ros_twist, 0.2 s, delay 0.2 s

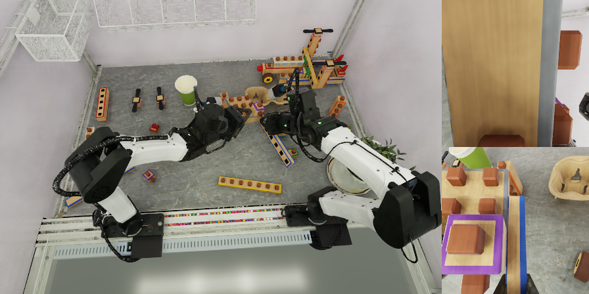R 289 -152 165, 58 47 -66, 34 -88 -33, 16. L 297 -88 184, 58 -75 -32, 12 -31 94, 43. Camera -163 7 844, 47 -1 -88, -6 -100 -2

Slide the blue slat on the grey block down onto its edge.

right_twist: {linear: {x: -0.001, y: -0.001, z: -0.004}, angular: {x: 0.00, y: 0.00, z: 0.00}}
right_gripper: {position: 0.000}
left_twist: {linear: {x: -0.004, y: -0.003, z: -0.003}, angular: {x: 0.00, y: 0.00, z: 0.00}}
left_gripper: {position: 0.057}
